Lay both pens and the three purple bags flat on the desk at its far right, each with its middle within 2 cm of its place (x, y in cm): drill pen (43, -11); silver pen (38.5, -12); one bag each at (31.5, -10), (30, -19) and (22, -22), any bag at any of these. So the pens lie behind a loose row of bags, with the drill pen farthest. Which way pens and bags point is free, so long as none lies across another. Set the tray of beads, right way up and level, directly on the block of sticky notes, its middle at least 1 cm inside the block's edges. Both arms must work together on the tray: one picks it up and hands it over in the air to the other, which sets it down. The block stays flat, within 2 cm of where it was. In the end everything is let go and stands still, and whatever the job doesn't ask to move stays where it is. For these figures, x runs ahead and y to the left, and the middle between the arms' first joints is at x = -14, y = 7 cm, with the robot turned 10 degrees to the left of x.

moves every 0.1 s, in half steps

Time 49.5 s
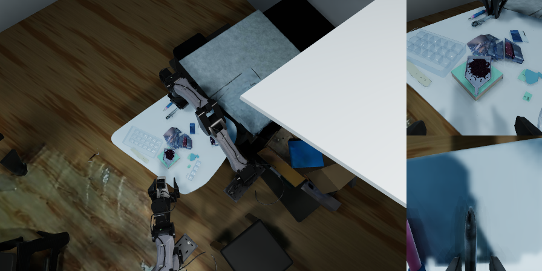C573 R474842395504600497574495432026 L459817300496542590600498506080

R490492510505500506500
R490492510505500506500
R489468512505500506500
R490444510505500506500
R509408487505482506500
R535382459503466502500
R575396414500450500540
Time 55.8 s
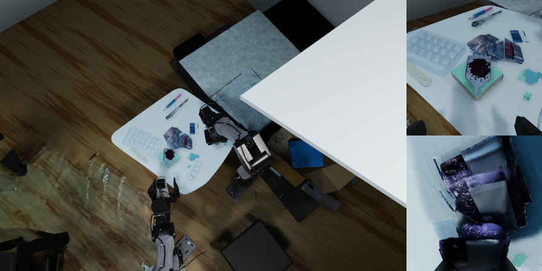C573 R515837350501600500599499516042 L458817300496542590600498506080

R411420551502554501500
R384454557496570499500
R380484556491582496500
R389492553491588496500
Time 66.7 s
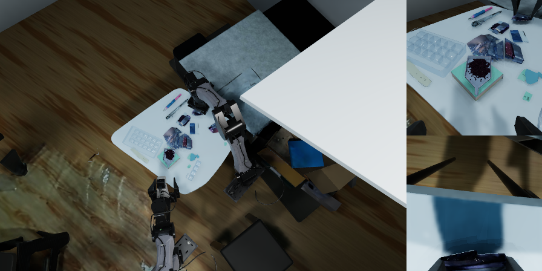C573 R497839389500600499588500452050 L458817300496542590600498506080

R502504494
hold
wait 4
R500504500
R500508500
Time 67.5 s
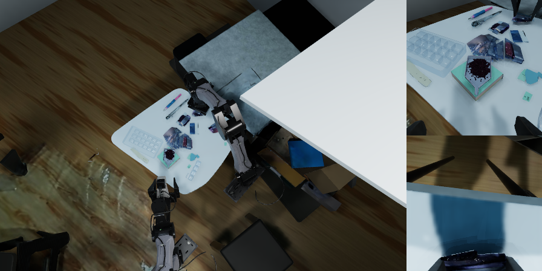C573 R497840388501600499588499453051 L458817300496542590600498506080

R500508500501500498518
R499506502501500498518
R498502503503500500510
R499500504
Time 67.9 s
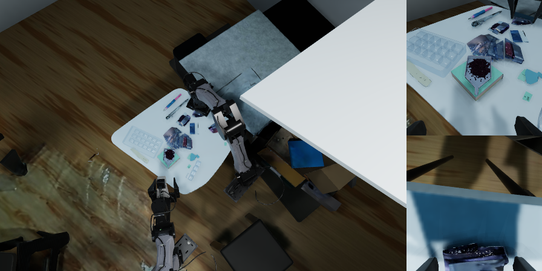C573 R497841387501600498588498453067 L458817300496542590600498506080

R501498506
R502498504
R500474503
R500452503500498500500
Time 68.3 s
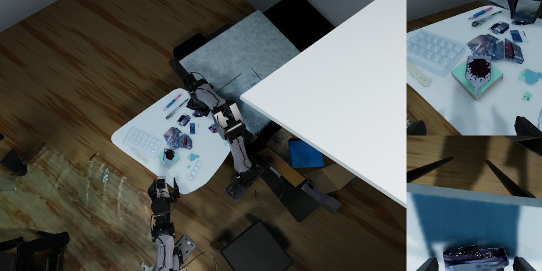C573 R497841388501600499588498453067 L458817300496542590600498506080

R515416486500464500500
R528382468502428501500
R551386441502400501507
R569400419503386502507
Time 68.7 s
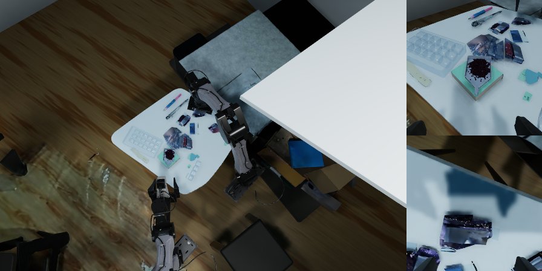C573 R500831384501600500599499484072 L458817300496542590600498506080

R578438406498386499500
R579468412497392498500
R567488432498408499500
R556496444500420503500
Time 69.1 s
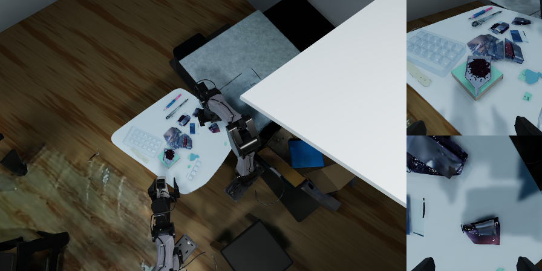C573 R510829370503600496596498529074 L458817300496542590600498506080

R534496470507444508500
R520494490511462508500
R505488506513478509500
R499482514511488508500
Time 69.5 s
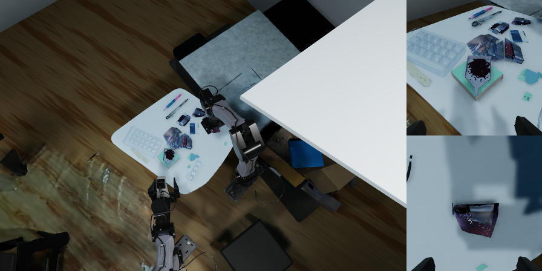C573 R515832363504600495586499551074 L458817300496542590600498506080

R497478518511496508500
R498476516510500507500
R498476513510500507500
R499476512510502507500
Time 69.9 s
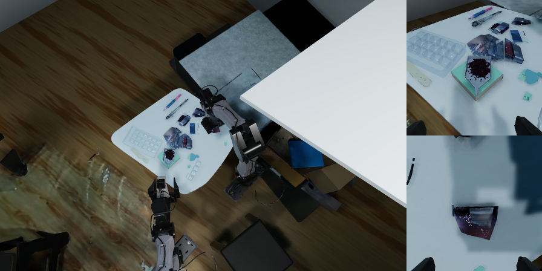C573 R515831364503600496585499553074 L458817300496542590600498506080

R499478512508502506500
R497486508506502505500
R498494503
R496498502
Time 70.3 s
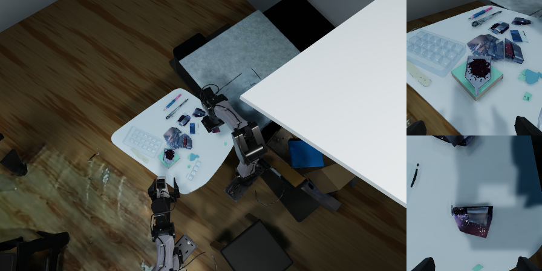C573 R515829365501600499585499552074 L458817300496542590600498506080

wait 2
R495510504499498502500
R495522506499496502500
R495540506499494502500
R499558502498492499500
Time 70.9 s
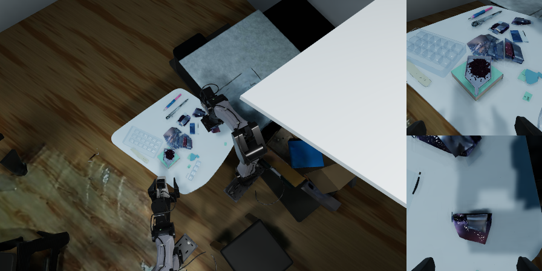C573 R514829367500600502585499553074 L458817300496542590600498506080

R502568497495494496500
R502570494492496497500
R500562497494498498500
R501554496
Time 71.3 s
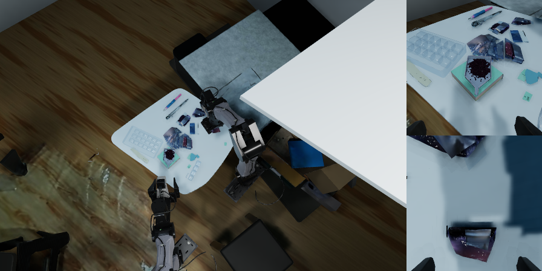C573 R514837367500600502583499555074 L458817300496542590600498506080

R502544497494500498495
R503540492492500497495
R504536491492500497494
R505534489492500497494
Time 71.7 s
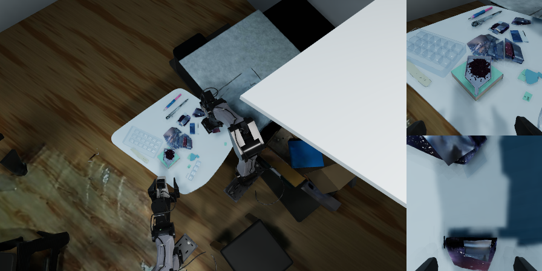C573 R514839368499600503584499555068 L458817300496542590600498506080

R507532488491500496494
R507530488491500496494
R508528486491500496494
R508528486491500496494
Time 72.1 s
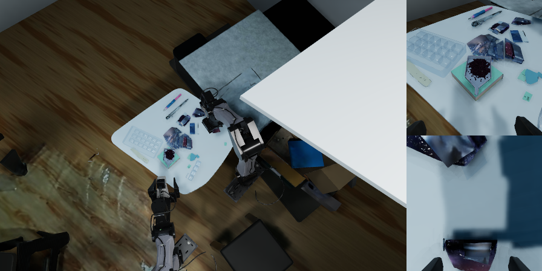C573 R513839368499600503584499555058 L458817300496542590600498506080

R508528486491500496494
R507522488491498496494
R504512491494498498494
R501504496498500499494
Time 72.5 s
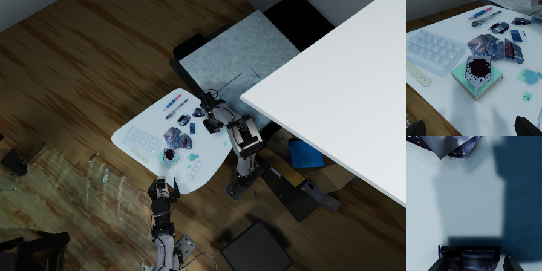C573 R514842367501600500583499555050 L458817300496542590600498506080

R500502497498500499494
R500502497498500499494
R500502497498500499494
R500502497498500499494
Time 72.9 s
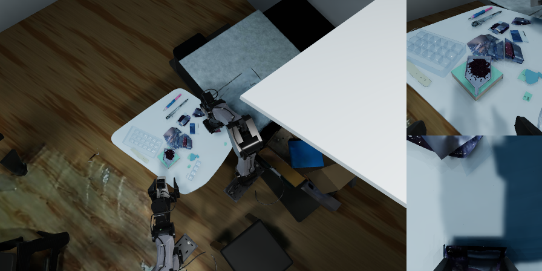C573 R514842367501600500583499555043 L458817300496542590600498506080

R500502497498500499494
R500502497498500499495
R500488497498500499495
R500474497498500499507
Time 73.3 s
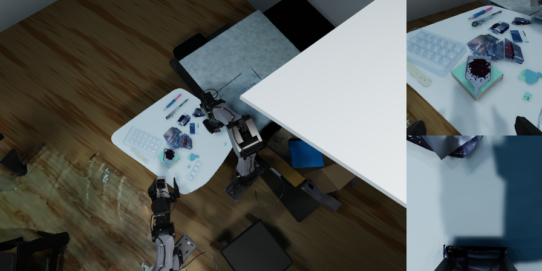C573 R514842367501600500583499555042 L458817300496542590600498506080

R497452510
R495430524498502499500
R490442545502504501500
R492468551
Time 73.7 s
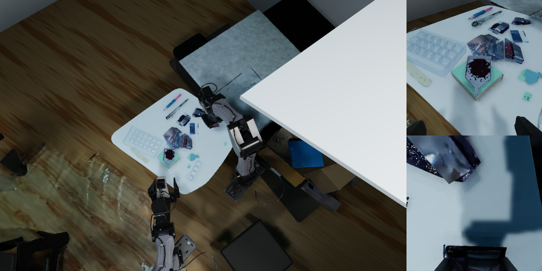C573 R512836371500600502584499555042 L458817300496542590600498506080

R500506530494504498500
R503524512492502497500
R502518504
R498510506
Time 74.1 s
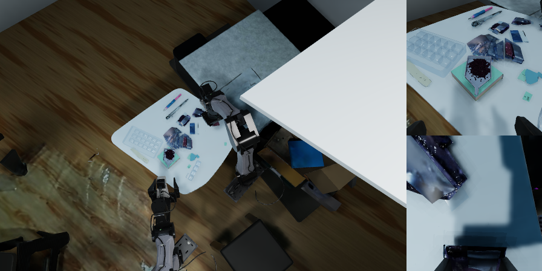C573 R513840374501600498585500553042 L458817300496542590600498506080

R497502508
R497500508
R498500506
R499500504
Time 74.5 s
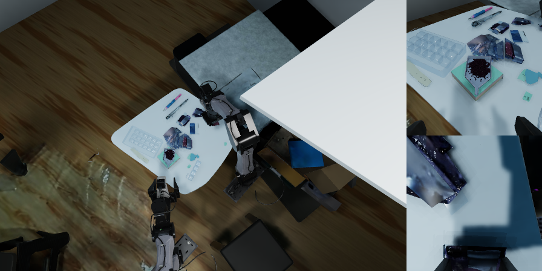C573 R512840375501600499585500553042 L458817300496542590600498506080

R499500504
hold
hold
R500504503
R499508502
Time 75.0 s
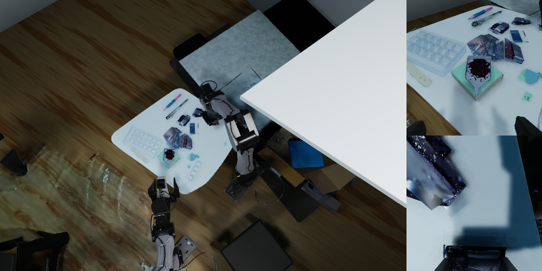C573 R512840375501600500585499553042 L458817300496542590600498506080

R500506500500500500518
R500504500500500500518
R501502498500500500511
hold
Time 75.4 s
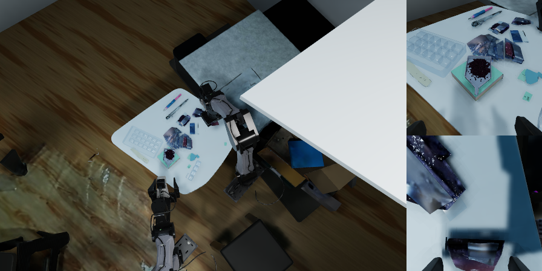C573 R512841376501600500584499553059 L458817300496542590600498506080

hold
hold
R500478500
R498456499
R487410498509500504500
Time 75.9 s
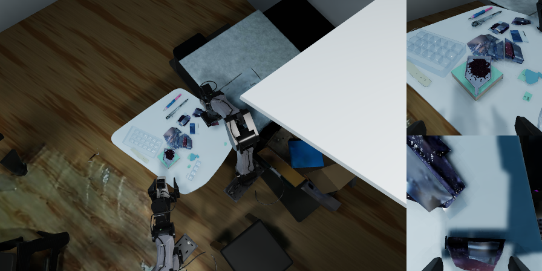C573 R512841375501600499584500554059 L458817300496542590600498506080

R472364497521500513500
R445330497536502522533
R424318492544502527533
R416338486542502528517
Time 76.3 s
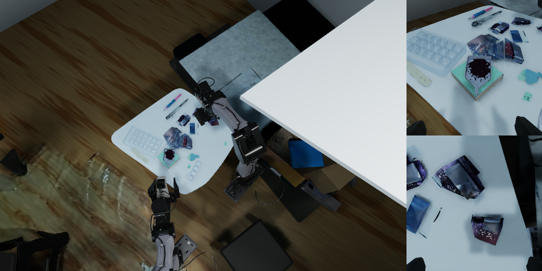C573 R504819375491598517583498556091 L458817300496542590600498506080

R423362483536506526500
R439386488527508520500
R449396492524510518500
R462408497522510514500
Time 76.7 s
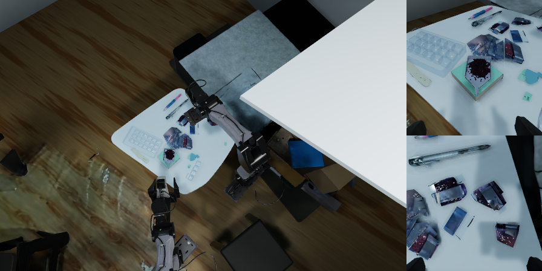C573 R495808373482595526583500556091 L458817300496542590600498506080

R473418500519510511500
R487434501516510509500
R496444502512508507500
R500452500511506505500
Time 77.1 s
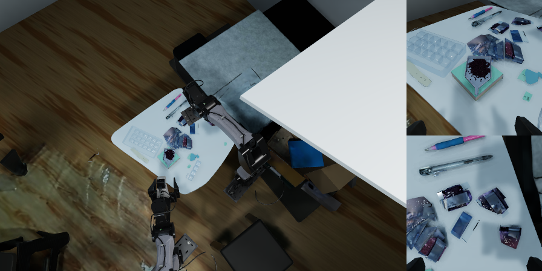C573 R492803373481594530584499555091 L458817300496542590600498506080

R499452502511506508500
R499450502511506508500
R496450502511504508500
R496456502511504505500
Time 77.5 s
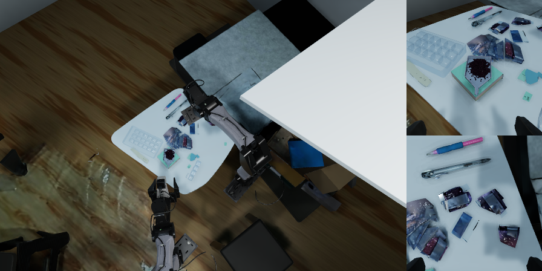C573 R492801373480593532584500554091 L458817300496542590600498506080

R497472500508502503500
R501494498
R503506500
R500506500
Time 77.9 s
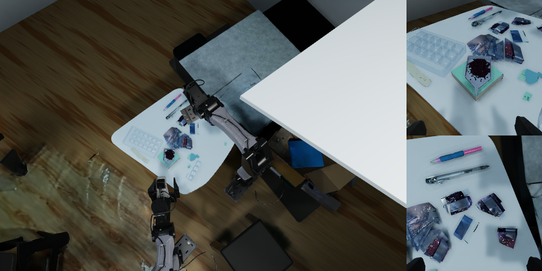C573 R491797373479591535585499553091 L458817300496542590600498506080

R500506500
R500506500
R500506500
R500506500
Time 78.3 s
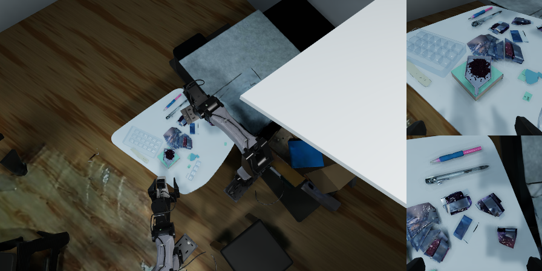C573 R491797373479591536585499553091 L458817300496542590600498506080

R500504500
R500504500
R500504500
R500504500
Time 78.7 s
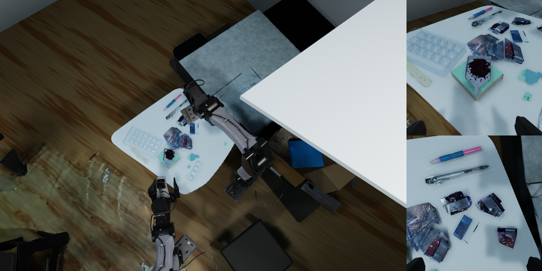C573 R491797373479591536585499553091 L458817300496542590600498506080

R500504500
R500504500
R500504500
R500504500
